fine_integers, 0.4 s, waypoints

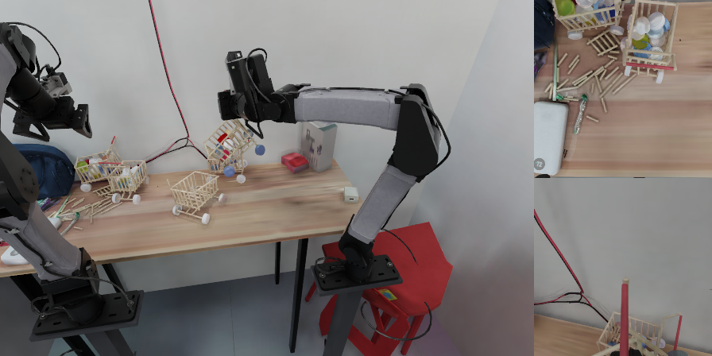R 333 -47 337, 94 23 -25, 24 -97 -1, 6. L 279 346 301, 46 -2 -89, -3 -100 1, 92. Camera -399 -19 610, 80 -13 -58, -16 -99 0
33349,-4696,33730,-23498,-2732,-18264,579,27915,34615,30096,30376,-366,7323,9200

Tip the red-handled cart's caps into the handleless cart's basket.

32631,321,31015,-24995,-6222,-20408,0,27911,34613,30101,30375,-366,7325,9200
